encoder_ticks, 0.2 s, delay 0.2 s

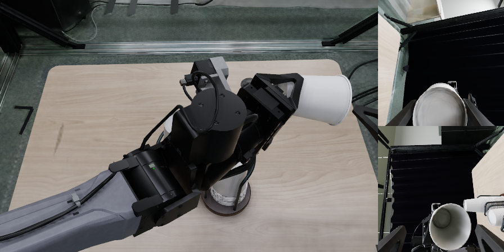R joints -20 68 46 19 -74 87, 333 -256 314, 59 80 0, -2 1 -100, 91. L joints -57 98 79 12 -12 -83, 332 -128 313, 71 -70 -14, -2 -22 98, 59. Camera 5 -3 718, 56 3 -83, 1 -100 -3
1816,2827,2575,2262,1210,3043,91,1403,3164,2944,2184,1911,1107,59

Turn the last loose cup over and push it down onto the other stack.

1752,2828,2587,2212,1122,3008,92,1410,3161,3217,1594,1872,1541,57
